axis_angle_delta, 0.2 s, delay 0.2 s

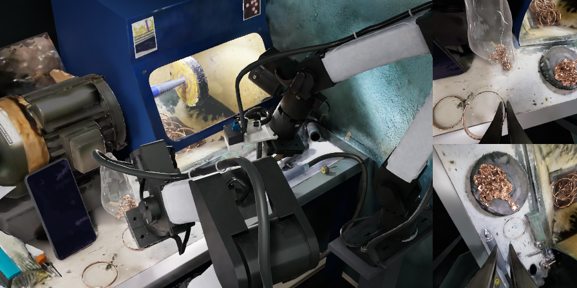R 258 -120 66, 32 18 -93, 91 -34 24, 16. L 251 146 53, 60 -18 -78, -19 -98 9, 5. Camera -409 531 807, 62 -50 -60, -62 -78 0

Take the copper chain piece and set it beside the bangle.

right position: -0.1 -0.1 -0.8; rotation: 0.13 0.95 0.27 0.9; gripper: 1.6
left position: -0.4 0.3 -0.6; rotation: 0.93 0.35 0.02 1.2; gripper: 0.0
